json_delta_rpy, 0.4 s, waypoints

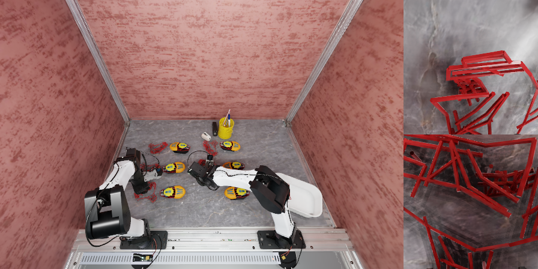R 298 14 21, 51 -5 -86, -11 -99 -1, 56. L 222 347 49, -1 0 -100, -87 -50 1, 51. Camera -113 59 888, 63 -1 -77, 0 -100 1

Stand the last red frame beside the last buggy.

{"right": {"position": {"x": -6.8, "y": -8.8, "z": 97.3}, "rotation": {"roll": 0.6, "pitch": -0.1, "yaw": -0.9}}, "left": {"position": {"x": -7.4, "y": -5.8, "z": 91.3}, "rotation": {"roll": 1.8, "pitch": -4.6, "yaw": 3.2}, "grip": 0.56}}
